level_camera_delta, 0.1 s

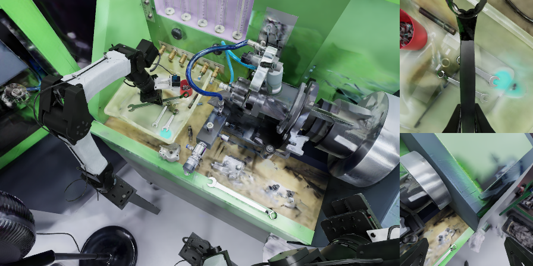R 286 403 0, 77 59 26, 32 0 -95, 95. L -153 744 470, 29 96 -4, 10 -7 -99, 17. Camera 853, 0 91 41, 100 0 0

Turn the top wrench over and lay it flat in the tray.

R500500500 L486498550501443512483
